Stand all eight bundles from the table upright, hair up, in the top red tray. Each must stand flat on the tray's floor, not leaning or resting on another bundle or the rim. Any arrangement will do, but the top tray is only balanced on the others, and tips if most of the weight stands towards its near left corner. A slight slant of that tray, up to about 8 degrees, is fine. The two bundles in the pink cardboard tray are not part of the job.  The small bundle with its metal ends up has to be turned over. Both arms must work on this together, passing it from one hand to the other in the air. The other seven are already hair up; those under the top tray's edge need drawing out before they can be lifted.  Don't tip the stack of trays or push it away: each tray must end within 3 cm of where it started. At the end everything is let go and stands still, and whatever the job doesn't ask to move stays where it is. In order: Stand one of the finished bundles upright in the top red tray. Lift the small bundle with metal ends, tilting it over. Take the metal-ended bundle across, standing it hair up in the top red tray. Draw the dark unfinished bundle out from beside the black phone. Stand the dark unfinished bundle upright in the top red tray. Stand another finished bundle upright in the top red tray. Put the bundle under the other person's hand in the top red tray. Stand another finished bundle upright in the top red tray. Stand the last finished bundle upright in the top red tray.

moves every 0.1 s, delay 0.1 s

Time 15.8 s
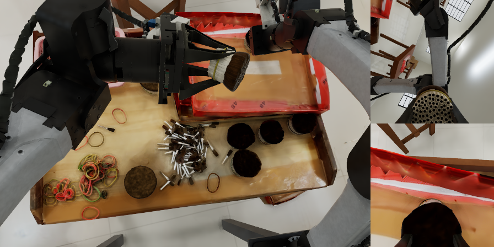C573 R554642352489588547598501521039 L520576297600507503505410543039

R501498501 L499497498
L499499499
L500501500
L500502501
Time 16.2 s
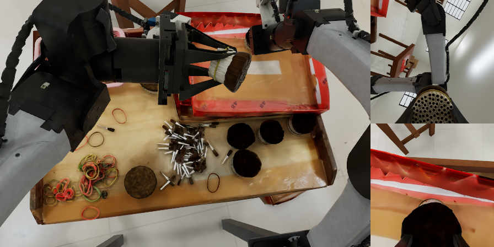C573 R554642352489587547598501521039 L520574296600506503504409541039

L500502502
L500502501
L500502501
L500502501
L500502501
L500502501
L500502501
R500499500500500500517 L500502501
R500499500500500500517 L500502501
R500499500500500500516 L500502501
L500502501
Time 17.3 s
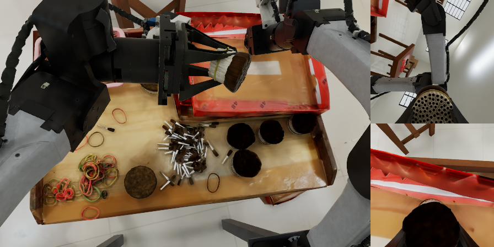C573 R554642352489587547598501521054 L520574296600506503504409541039

L500502501
hold
R500478497
R501457494
R499443487504499503500
R496436479508498506500
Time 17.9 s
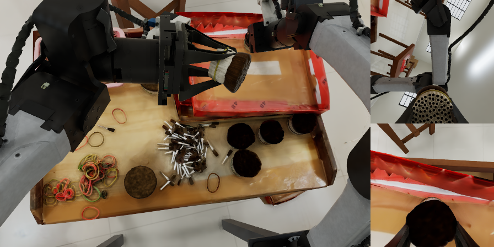C573 R554638352489588546598501521054 L520575296600506503504409542039

R491440467512496511505
R486452460514494515505
R483462459515493519505
R481462464518493521500
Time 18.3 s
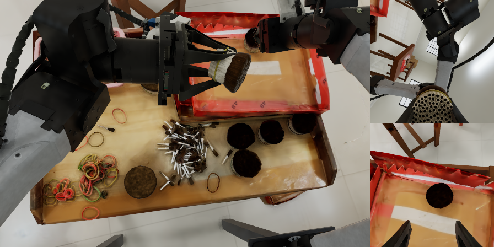C573 R552621341481581555597506525059 L520575296600506503504409542039

R480457469521493522500
R479453470523493523500
R479450471523492523506
R479451470523492523506
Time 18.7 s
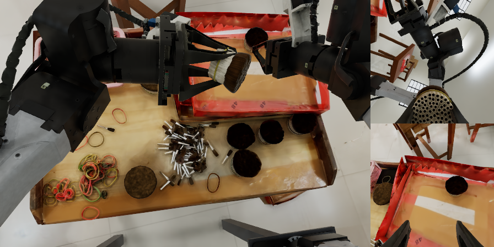C573 R548612328464567565593518533062 L520575296600506503504409542039

R479451469522492523505
R479453466522491523500
R480452465522491523500
R481451464522491523500
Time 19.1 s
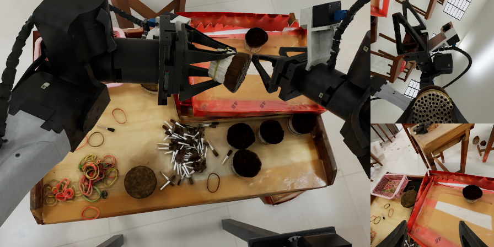C573 R543601317449545573586528543068 L520575296600506503504409542039

R481451464522491523506
R481451463521491523506
R481451461521491522506
R481452459521490522500
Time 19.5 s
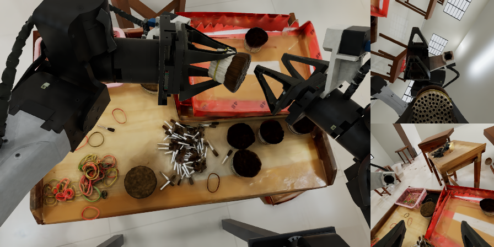C573 R540589306438519576577535554074 L520575296600506503504409542039

R481452458521491522500
R483453459521491522500
R484464472517493518500
R488474485513496515500
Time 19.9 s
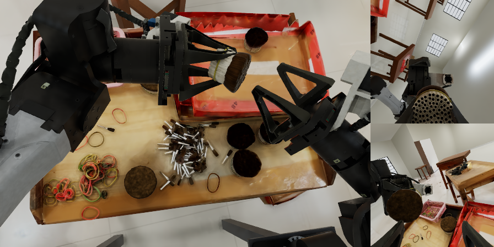C573 R533577293429492570563537568076 L520575296600506503504409542039

R491482495510498512500
R494490500508500509500
R495492500507500508500
R495491498507500508500
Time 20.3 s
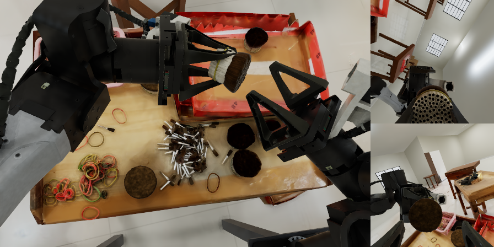C573 R529573291428479566557537573076 L520575296600506503504409542039

R495490497507500508500
R497492497506500506500
R500494498504501505500
R503496498503501504500
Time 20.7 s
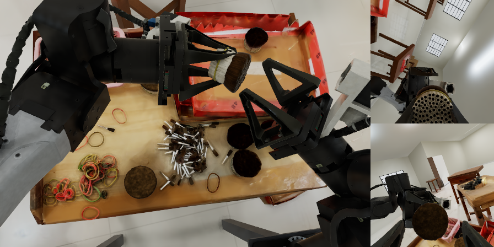C573 R527572291428473565555536576076 L520575296600506503504409542039

R503498497502501503500
R502499497502500503500
R502501498
R501500498
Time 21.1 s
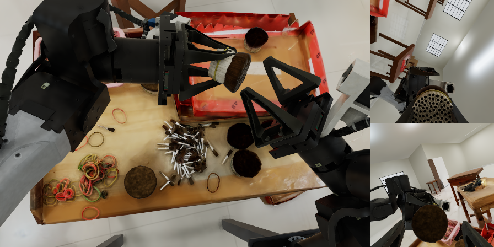C573 R527571291429471564554536576076 L520575296600506503504409542039

hold
hold
hold
hold
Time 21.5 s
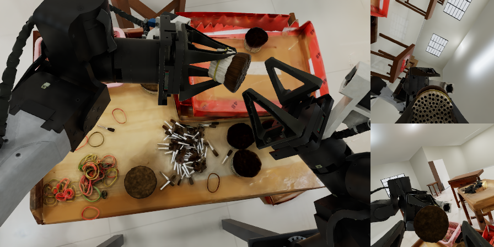C573 R527571291430469564554536576076 L520575296600506503504409542039

R499502500
hold
R491501505
R482501511
R480499512
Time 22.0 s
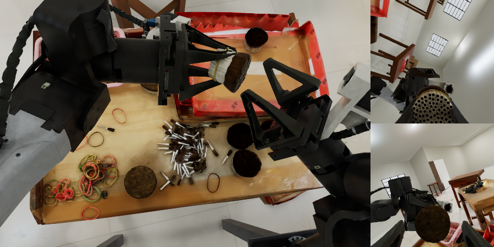C573 R526571291429469564553537577076 L520575296600506503504409542039

R484495513
R493487509504503500500
R497479503507503502500
R500480502507503501460
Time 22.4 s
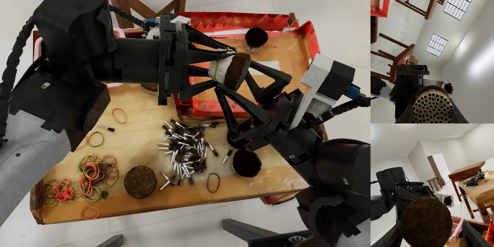C573 R520576295428474565553540575076 L520575296600506503504409542039

R500485501506502501460
R501486501505501500460
R502487502504502501460
R502487502504502501460
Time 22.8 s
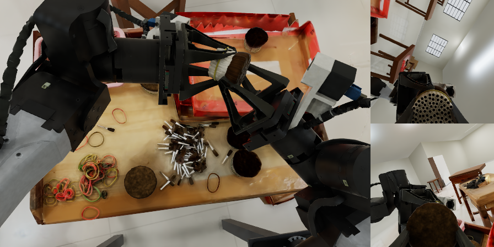C573 R519575294428473564553539575048 L520575297600506504504409542039

R502487502504502501460
R502487502504502501490 L500499499500501500527
R502487502504502501490 L500499499500501500527
R502488501503501501490 L501500498499501500525
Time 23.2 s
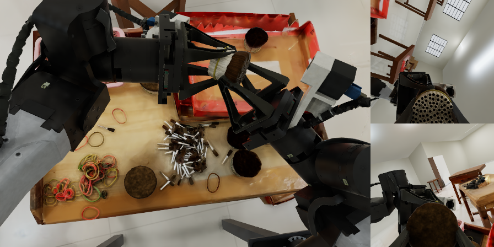C573 R519574295429472565554538575048 L520575297600506504504409541052

R501496499
R500499498
R500499498
R500499498
R508498493 L488503506
R516496489 L476507514
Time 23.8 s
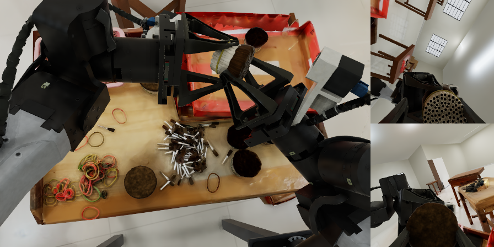C573 R519572295429471565554537576048 L520575296600506503504409541065

R522502492497501497490 L471516515504504503500
R524508498495503496490 L468526517509506506500
R520521507489503492490 L474537510513510509506
R513538516481502487490 L480539501518513510506
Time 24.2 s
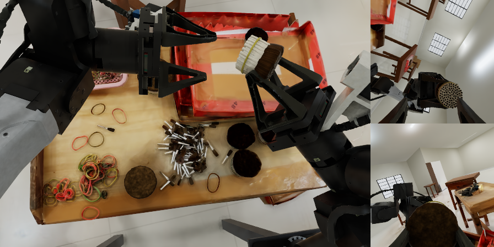C573 R527568294433469567558534574048 L513579301600509500508408538067

R510546522477502484490 L481539494521515510507
R509547523477502483490 L480541491521515510500
R509550523476503483490 L478545489521516511506
R510553524475503482490 L476546488521516511500
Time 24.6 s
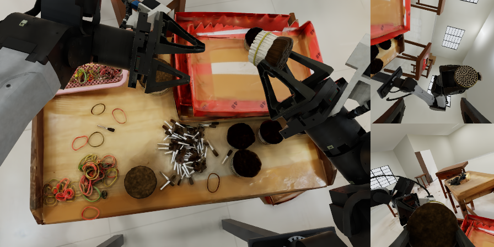C573 R533574300435488575567536565048 L509589303597520490522404517075

R511553522475503482490 L475547487522516512506
R512551521476504483490 L474547487522516513500
R512551519477504483490 L475544488522516514505
R514551518477504483490 L476541491522516513500
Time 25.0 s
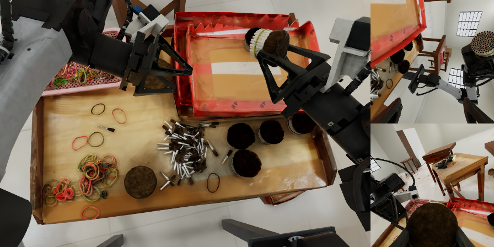C573 R537584309439512578576536554048 L504603302593533481532405493082

R516550519477505483490 L476541494522516513505
R518548519477506483490 L475541496522515513500
R518548518478506483490 L476540501522515514506
R519547516478507483490 L476540505522515514500
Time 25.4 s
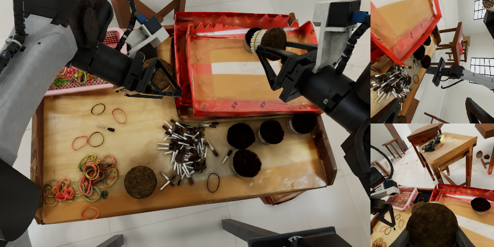C573 R541594317447535578585532543048 L499614301585547477539414467088

R519547515478507483490 L478539509521515514500
R520546515478507483490 L479537514521515514500
R520546515478507483490 L480531519522515514500
R521546514477507483490 L481526522523515513500
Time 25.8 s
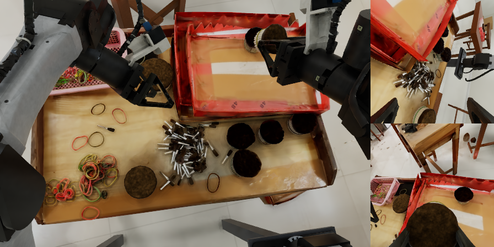C573 R546603325461555574592523532048 L495624303575561476541427445091

R521546512477507483490 L482523524523514513500
R522545511477507483490 L483522525522514514500
R521546509477507484490 L484522527521515514500
R521547508477507484490 L485521529521515514500
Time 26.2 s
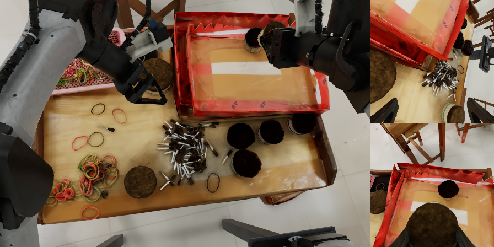C573 R551612333476572566597513522048 L492630311565574482539447425091

R519551504479507485490 L485522529521515514500
R516553500480506487490 L485522526520515515500
R511543493485504491490 L489517518514511512500
R507539491489502495490 L490514516512510510500
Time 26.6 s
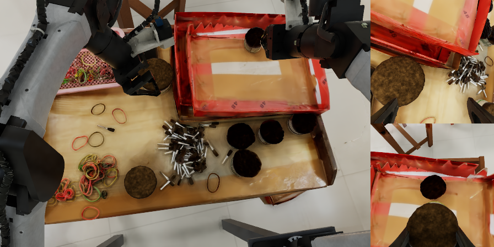C573 R556623339490583555599503514048 L488635320555583491533468411091

R503535490492501497490 L491513515511508509500
R501538490493500498490 L491512515511508508500
R500541489493500499490 L492511514510507508500
R500536489493500499490 L493510510507505506500
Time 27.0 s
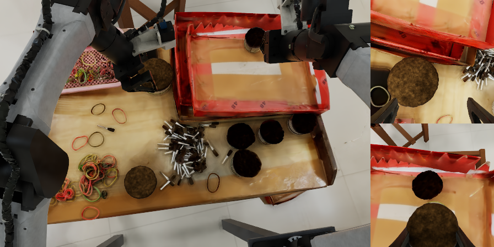C573 R558628339493584553599500512048 L487637324549587496527481406091

R500531490494499499490 L494510511506505506500
R499527492495499499490 L494509511506505506500
R499528490494499500490 L494510511506505506500
R499530489493500500490 L494510509506505506500
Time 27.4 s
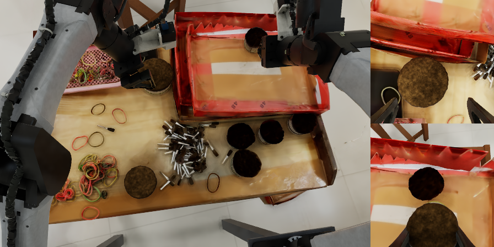C573 R558632339493584554599500513048 L486639327545589500523488403091

R499531488493500500490 L494509509506505506500
R499531488493500500490 L494509510506505506500
R499529488493500500490 L495509508505504505500
R499525488493500500490 L495508506503502504500
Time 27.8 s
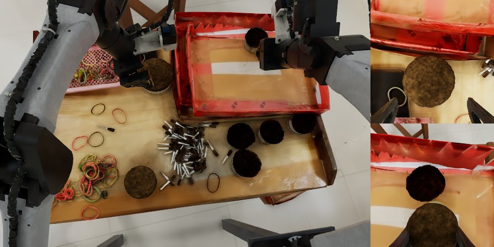C573 R558635339493584554599500513048 L485640329542591503519494402091

R499522488493500500490 L496506503502501503500
R499522487493500500490 L496506501500501503500
R499522487493500500490 L496506499500500503500
R499522487492500500490 L496505499
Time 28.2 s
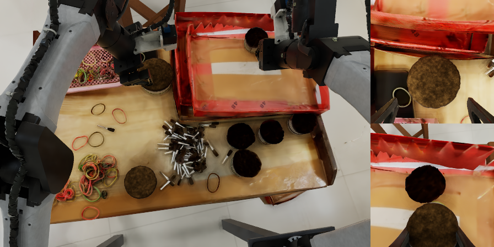C573 R558636340493584554599500513048 L485640330541591505518497402091

R499519488493500500490 L497505499
R499512491495500500490 L498501499
R500506493497500500490
R500502496
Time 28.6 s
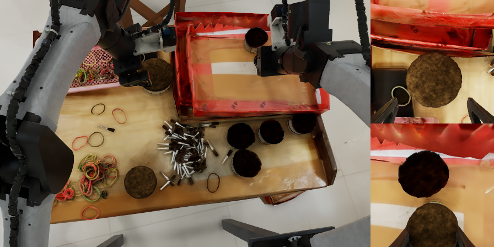C573 R558641337494587550599500513048 L484642330539592505518497402091

R500500498
hold
L500498500
L500498500
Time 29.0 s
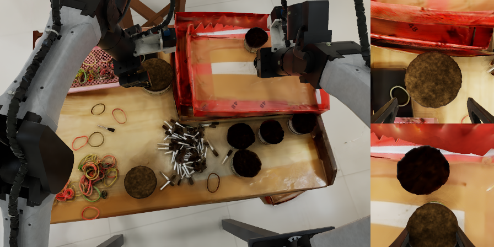C573 R558641337494587549599500513048 L484642330539592504518497402091

L500497500
L500497501
L501497501
L501497501
R500499500500500500515 L500497501
R500499500500500500515 L501497501
R500499500500500500514 L501497501
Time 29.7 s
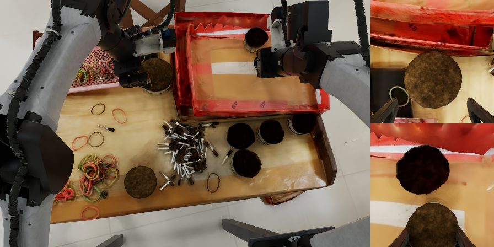C573 R558641336494587548599500513054 L484643330539592504518497402091

L500497501
L501497501
L501497501
R500484498 L505499502
R500469496 L510502502
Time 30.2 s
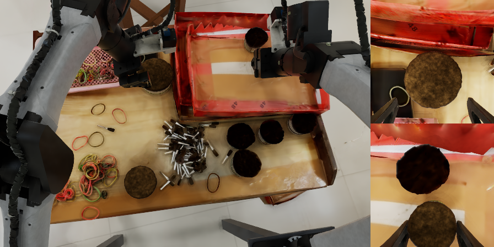C573 R558641336494588548599500513061 L484642330539592504518497402091

R500456496 L513505502
R496452487503500500500 L514511501
R493459473503499500500 L514515501
R490473465 L511518502
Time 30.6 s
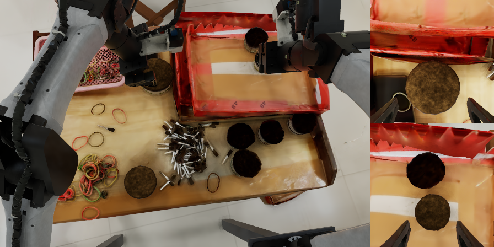C573 R558632334494587548599500513061 L488641330540592506516500401091

R489490459499499500509 L508522502497498501500
R489502458499500499509 L506525502496498501500
R489507455499500499505 L504526502496498501500
R492502469 L502523501497498501500
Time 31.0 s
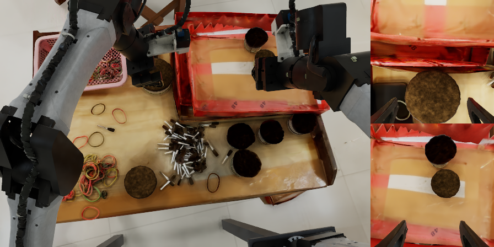C573 R554628321492588547599500515069 L492642331540591506516500401091

R493498473502501500505 L501522501497498501500
R492498472503502500505 L501523500497498501500
R489503463 L500526498496498502500
R491499473 L499526497495498502500
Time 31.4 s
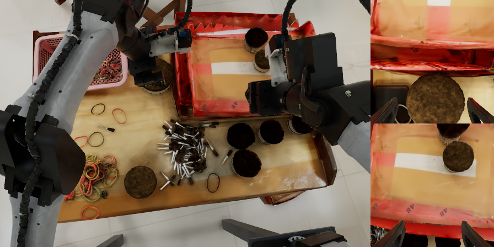C573 R551630309492588546599500516074 L493644332541591508516501401091

R493502475503502500500 L499526497495498502500
R494507473502502499500 L498527497496498502500
R492512466 L497529497495498502500
R493507475 L496529496495499502500
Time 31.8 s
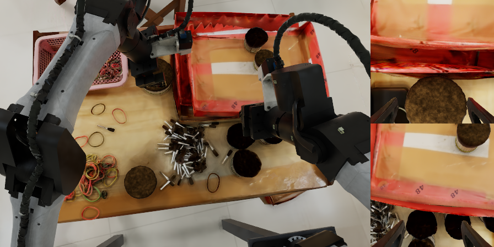C573 R547633298492588546599500517074 L493646332540591507516501401091

R496507482503503500500 L497523498496499502500
R498509487503503500500 L496524497496499502500
R497511488503502500500 L495525496496499502500
R497508492504502500500 L495526496496499502500
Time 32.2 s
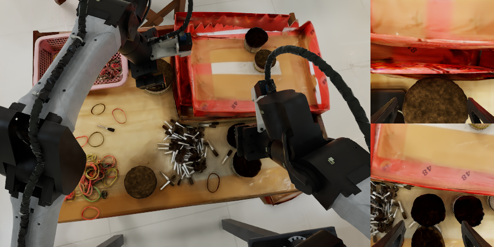C573 R545637289492589545598500517074 L493647332540591507516501401091

R497504496504502500500 L495523496496499502500
R497502498504502500500 L494520498497499502500
R498501499504502500500 L494518498497499501500
R498502498504502500500 L494518498497499502500
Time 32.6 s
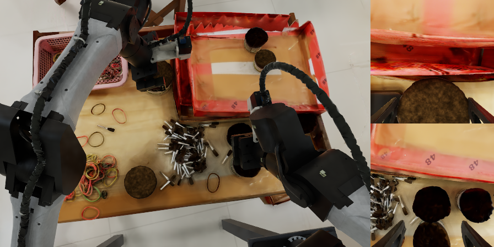C573 R544640286492589545599500517074 L493649331540591506516500401091

R499502498504502500500 L495518497497499502500
R498502498504501500500 L495517497497499502500
R499500500504501500500 L495517497497499502500
R499498503503501500500 L495516497497499501500
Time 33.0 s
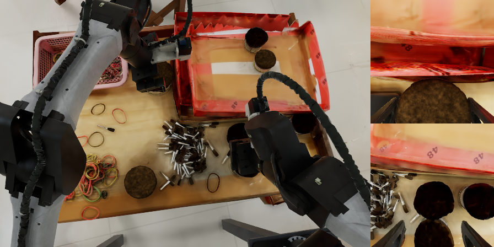C573 R543641284493589546599500517074 L493650331540591506516499401091

R500497504503501500500 L495515497497499501500
R500497505503501500500 L495514497497499501500
R500497505503501500500 L496511498
R500497505503501500500 L497508499
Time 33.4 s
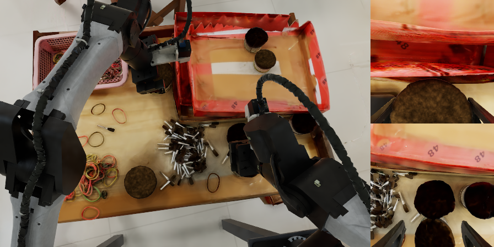C573 R543642284493588546599500517074 L493652331540592505516498401091

R500497504 L497508499
R500498502 L497507499
L497505500
L497504500
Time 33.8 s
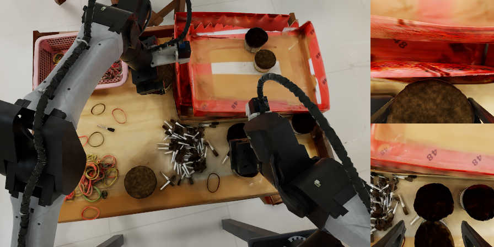C573 R543641285493587548599499516074 L493653330540592505516498401091

L498503500
hold
hold
hold
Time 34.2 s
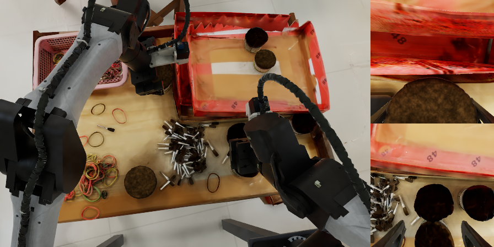C573 R543641285493587549599499516074 L492654330539592504517497401091

L501499500500500500460
L501499500500500500460
L501499500500500500460
L501499500500500500460
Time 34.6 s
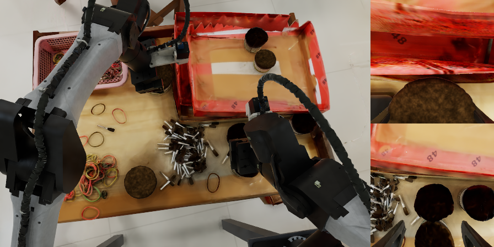C573 R543641285493587549599499516074 L492654330539592504517497401081

L501499500500500500460
L501496489
L501493477
L501492464
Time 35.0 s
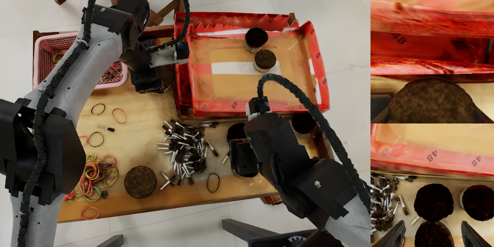C573 R543641285493587549599499516074 L492654330540592505517498402081

L501491457
L505490456
L507489456
L502490459501497500490
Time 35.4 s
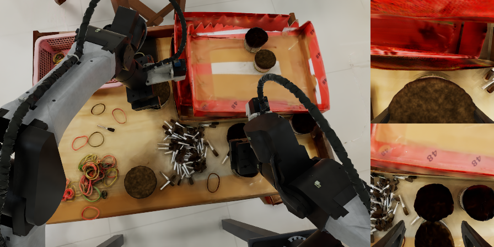C573 R543641285493587549599499516074 L490654318539592504518497402081

L496491463502493500490
L487492471502488499490
L481494476502484499490
L487495488502487499490
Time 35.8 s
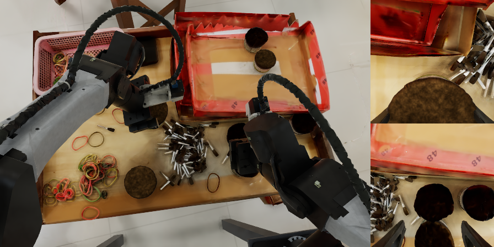C573 R543641285493587549599499516074 L488654305538592506523497403081

L492497495501491500490
L496496501501495500514
L496496499501497500513
L496497499501498500512
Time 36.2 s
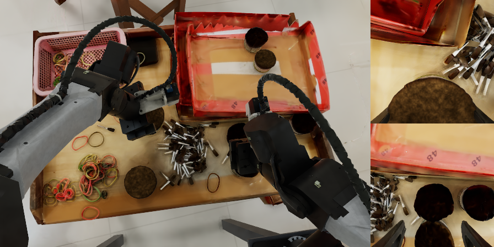C573 R543641285493587549599499516074 L487654303538592509530497405087

L497496500
L498494502
L499493502
R500509504 L499493502505494495500
